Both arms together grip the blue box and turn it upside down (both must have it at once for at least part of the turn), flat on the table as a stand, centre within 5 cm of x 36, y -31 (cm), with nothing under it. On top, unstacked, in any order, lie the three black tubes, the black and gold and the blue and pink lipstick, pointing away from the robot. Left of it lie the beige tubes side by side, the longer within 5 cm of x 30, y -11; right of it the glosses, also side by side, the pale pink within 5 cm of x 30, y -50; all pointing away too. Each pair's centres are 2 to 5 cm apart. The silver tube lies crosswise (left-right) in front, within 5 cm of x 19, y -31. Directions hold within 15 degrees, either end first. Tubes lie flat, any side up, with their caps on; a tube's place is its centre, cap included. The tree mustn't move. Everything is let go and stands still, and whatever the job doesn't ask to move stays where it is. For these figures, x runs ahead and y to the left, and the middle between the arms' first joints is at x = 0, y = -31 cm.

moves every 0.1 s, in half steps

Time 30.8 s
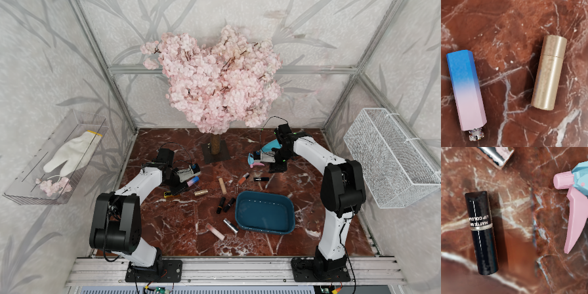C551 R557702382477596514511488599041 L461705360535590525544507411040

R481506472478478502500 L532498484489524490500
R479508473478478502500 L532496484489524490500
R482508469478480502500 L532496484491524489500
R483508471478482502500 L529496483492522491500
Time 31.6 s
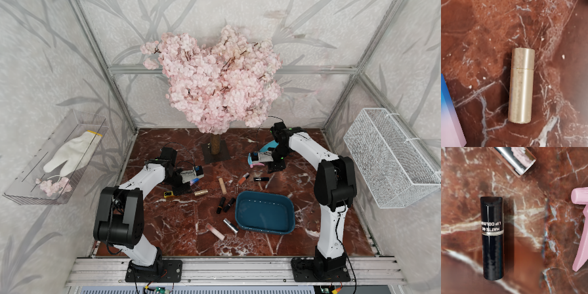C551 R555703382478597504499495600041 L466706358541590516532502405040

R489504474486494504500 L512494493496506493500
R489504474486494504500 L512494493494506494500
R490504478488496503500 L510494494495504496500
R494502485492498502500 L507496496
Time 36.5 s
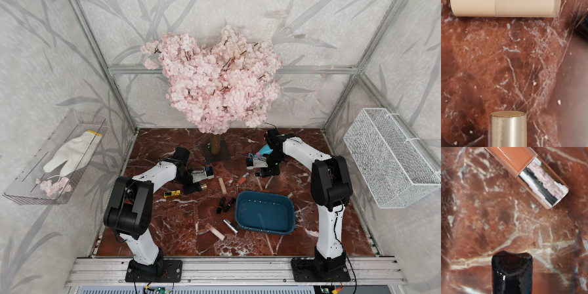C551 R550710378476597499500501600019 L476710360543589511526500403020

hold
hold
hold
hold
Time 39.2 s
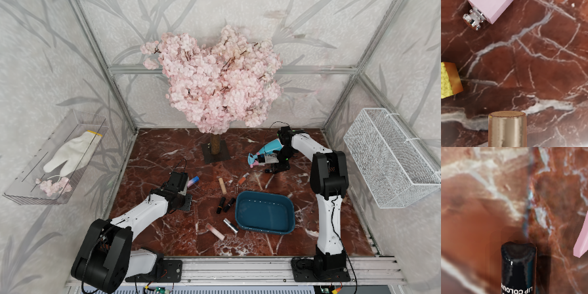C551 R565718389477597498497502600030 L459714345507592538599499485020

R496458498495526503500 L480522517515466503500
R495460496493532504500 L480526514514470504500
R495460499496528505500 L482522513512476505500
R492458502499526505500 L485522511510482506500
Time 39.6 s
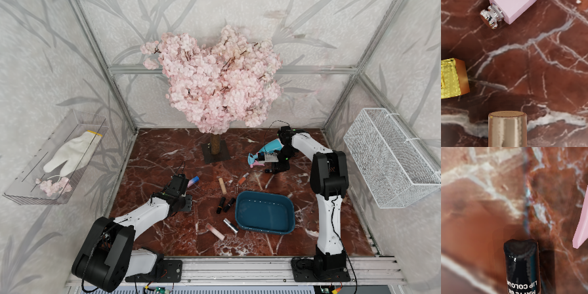C551 R566717388477597496507506600030 L458716346505591542600498494020

R490456503500526504500 L485522511507486505500
R489452504501528506500 L484524509506488506500
R489450504501528506500 L485526506506490506500
R488448503501528506500 L485526506506490506500
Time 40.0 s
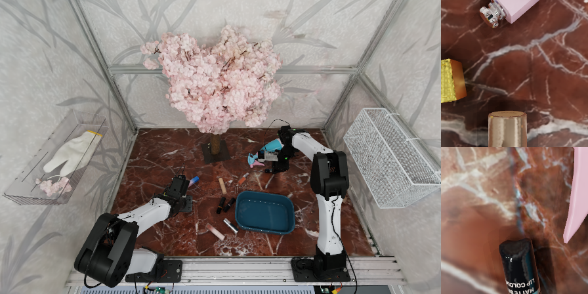C551 R565716388476597496519508598030 L458719346504590543600497496020

R488450503501522506500 L485520506507492508500
R489456502503514505500 L485512506507492508500
R489458502503510505500 L485508506507492508500
R490460503505506504500 L484508505504492507500
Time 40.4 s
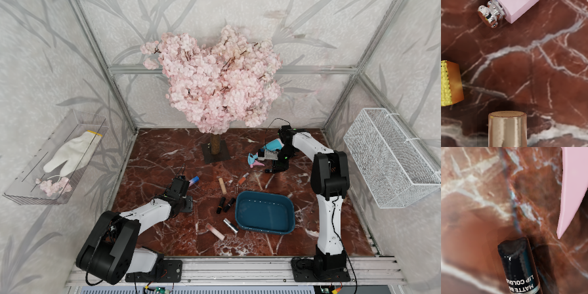C551 R565716388476597496524510597030 L458720347504590543600497496020

R490460503505506504500 L483508503504492507500
R490460503505504504500 L483508503502492508500
R491462505506504503500 L485508502502492508500
R494472506506502503500 L489506502503494505500
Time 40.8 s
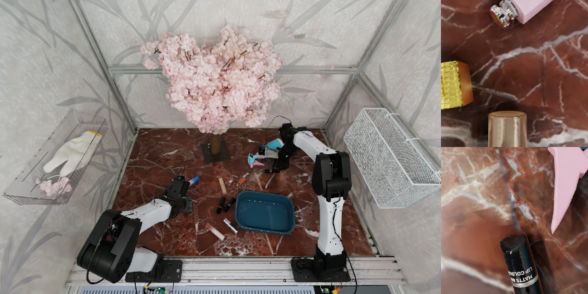C551 R565711389474597499526508596030 L457721347501590545600500499020

R498488504 L494502501
hold
R500508500
R500508500
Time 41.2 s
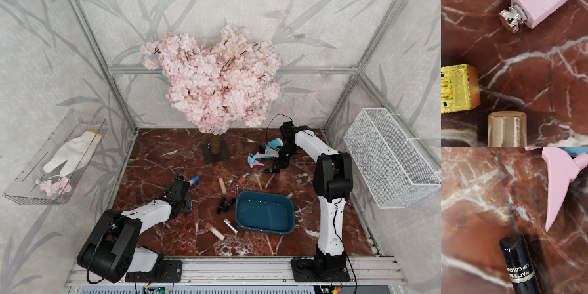C551 R564709389474596500527507596030 L456721348500589546600501500020

R500508500
R500508500
R502508499
R502508499
R500508500
R500508500
R502508499
R502506499
R501506497
R494500494494516501500
R489494493489532502500
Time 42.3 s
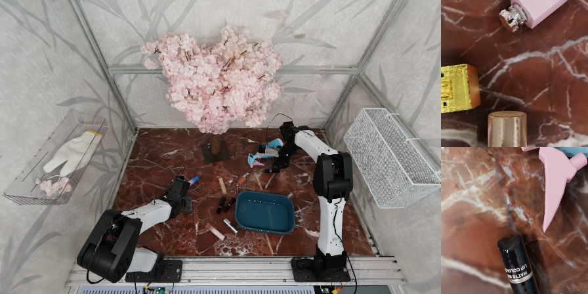C551 R564710389474596501530507595030 L456721348500589546600501500020

R482490490486546504500 L501500497497500499514
R475486489487552505500 L501502497497500499509
R469484486485556506506 L502500499500500500505
R468478489488556507506 L504498502
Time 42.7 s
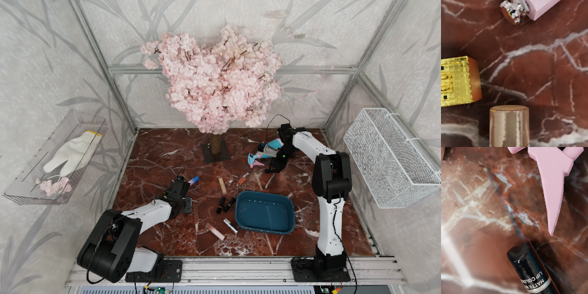C551 R562712387473596498551516585034 L456722347499590544600501500029

R466468494491558508500 L502472503
R467464496492560507500 L502444503
R467464496492560507500 L515424510499494498500
R467468496491560508500 L529414518501490497500
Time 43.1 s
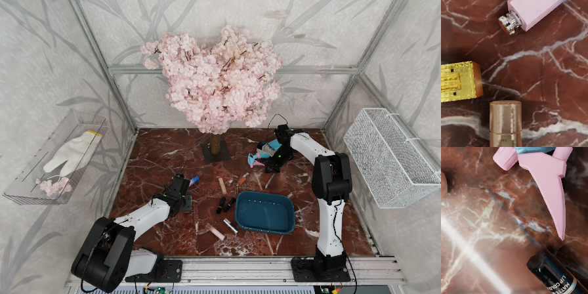C551 R558710385471596499571522566035 L458714348500589545600500500029

R467470496492560510500 L547440517495488499500
R468470498492560510500 L550466510492484502500
R468468498492560510500 L555486512491480505506
R466466501492558510500 L558492517493478504506
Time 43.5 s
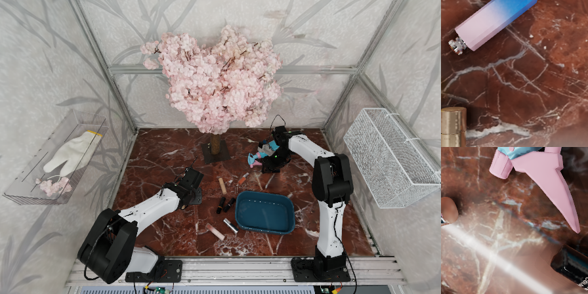C551 R554710383468595500586529542035 L469709350500591542600499502033

R468468500489558509505 L558488524499476503506
R467470499489558509505 L558486528502474503500
R468470498489558509500 L561484529505476504500
R469470495489558509500 L562486531505476504500
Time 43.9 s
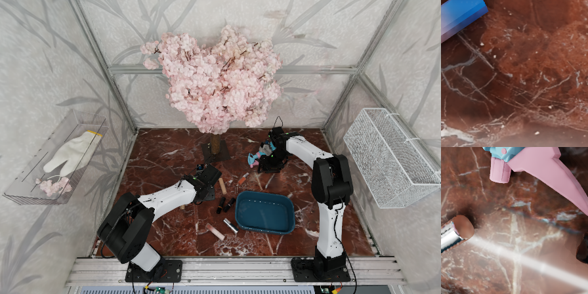C551 R550710381466594500593533515040 L481708353497591540600499509037

R468468498490558511500 L561486529505476504500
R468468500490558511500 L559486530505476504500
R468468500487558510500 L560486527506478506500
R469468502487556510500 L555488526506480506500
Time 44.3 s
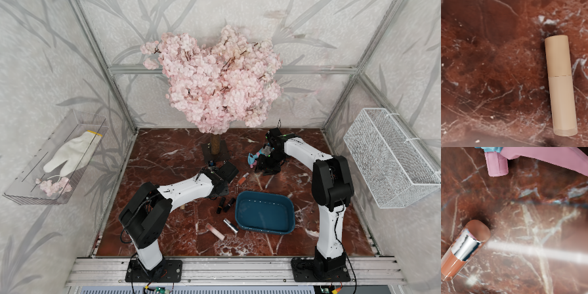C551 R546709379464593500592536486040 L494706357494591541599499516037

R476470503493542509500 L533492520504484507500
R480472502495538507500 L525494518504484507500
R481470504497534506500 L521494516505486509500
R482470506497532506500 L526494517507488508500
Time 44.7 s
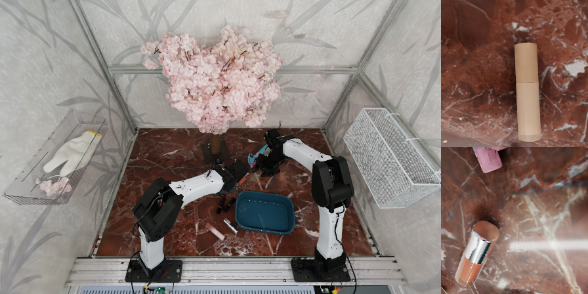C551 R544708378462592501587536467040 L501705359492591541598499521037

R482472506499528505500 L524494516507490508500
R489474504502520503500 L508496514504490507500
R485472502500524504500 L497496511504492507500
R482470501499528505500 L492498510504494507500
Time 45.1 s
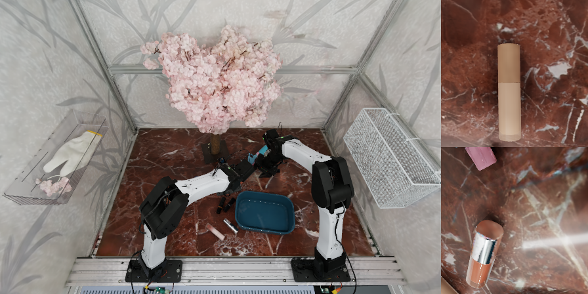C551 R542708377461592501582536456040 L504705359490590542597499524037

R480470502497530506500 L492498510504496507500
R479470503494534506500 L492498510504496507500
R479472503494534506500 L493498509504496507500
R478472502492536507500 L495498507503498505500
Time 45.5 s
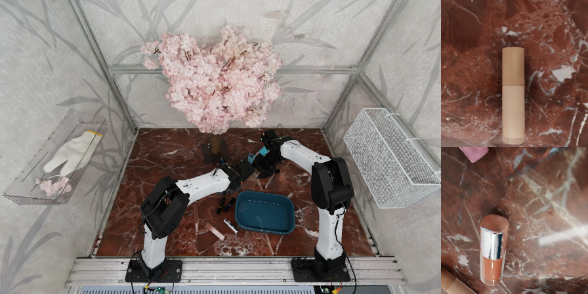C551 R539708376459591501574534442040 L503705360488590543597501525037

R483474503499526505500 L497500506
R490474506502518503500
R495474507505510501500
R496474509508506502500
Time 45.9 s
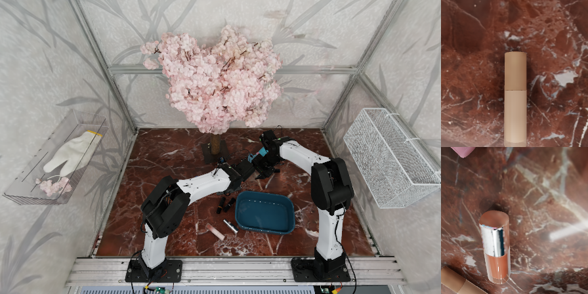C551 R538707375459591501568532434040 L503705360487589543597502526037

R496474509508504502500
R498474508510502501500
R497476506507500500500
R498486504
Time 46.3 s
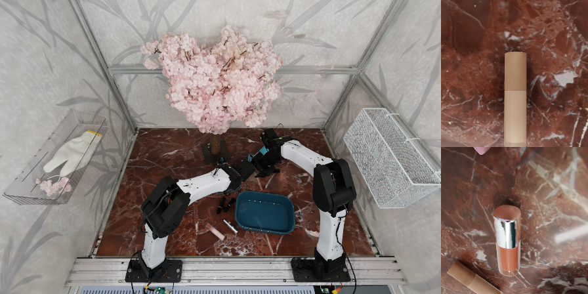C551 R537704376457590505567535434040 L503705360487589543597502526037

hold
R502502503
R504502502
R504502502
R502502503
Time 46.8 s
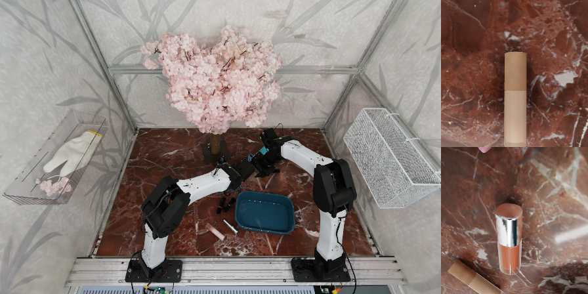C551 R537704376458590505567535435040 L503705360487589543597502526037

hold
hold
hold
hold
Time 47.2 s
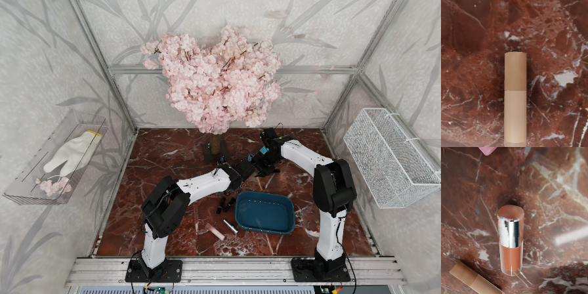C551 R537704377458591506567535435040 L503705360487589543597502526037

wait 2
R502504499
R489526502500502500500 L499522510
R476548503500504500500 L496542521
R467568503498506501500 L494560529
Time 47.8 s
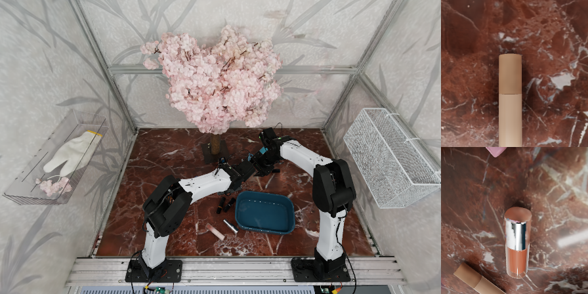C551 R535705377458590507567537435040 L504708362487589544597502525037

R463584501497506499500 L489570532
R470580501497506499500 L487564526
R475566505499506498500 L492552521
R481548507 L497538515
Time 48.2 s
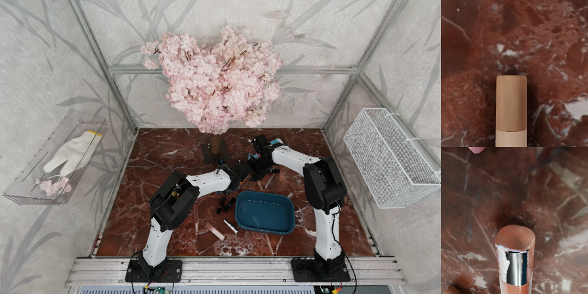C551 R531714377458591506566535434040 L502716366486589543597503526037

R486542504 L497532511
R488538500 L495530507
R490538499 L492532507
R495536496 L492526502
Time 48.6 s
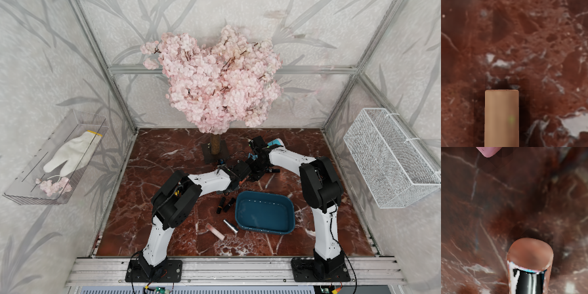C551 R528717379458590508565536433040 L503719369487589544597501525037

R500532493 L492522498
R502524492497502499495 L493516495497500499495
R502522492497502499495 L491514493497500499495
R502522492497502499492 L491514493497500499492
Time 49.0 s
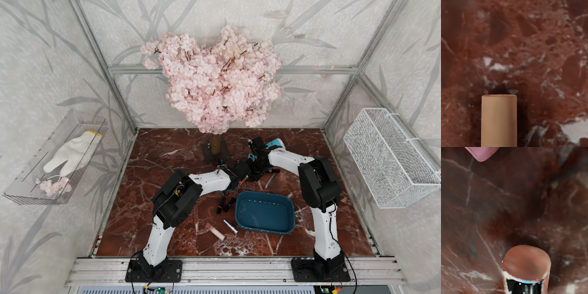C551 R528718379458590508565536433035 L503720369488589545597501525033

R502520492497500499492 L490514492496500500492
R502516492497500499492 L493510495497500499492
R501512495497500499492 L496504498499500498492
R501508497497500499492 L497502499500500500492
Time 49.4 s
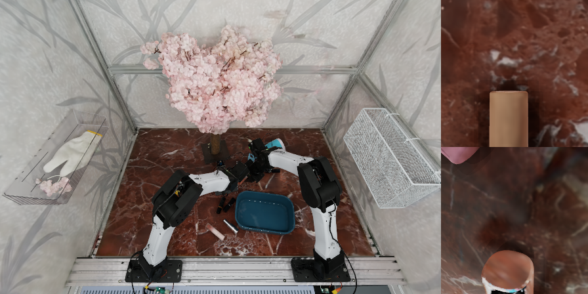C551 R528720378458590508565536433023 L502722368487589543597501525021

R499506498497500499492 L500498500500500500492
R499504498499500498492 L500496500500500500492
R499504498499500498495 L500496500500500500495
R499504498500500500495 L500498500500500500495
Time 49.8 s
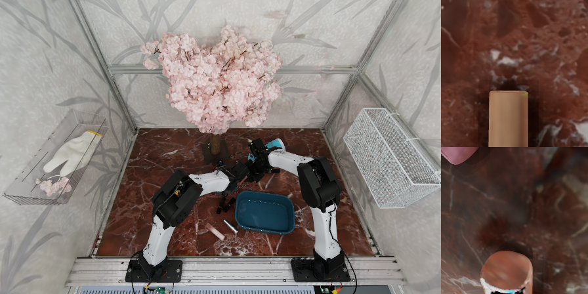C551 R528720378458590508565536432021 L502722368487589543597501525019

R499482498498500501506 L500474500500500500506
R501458497 L500452500
R501438497 L500430500
R499416503 L504410502
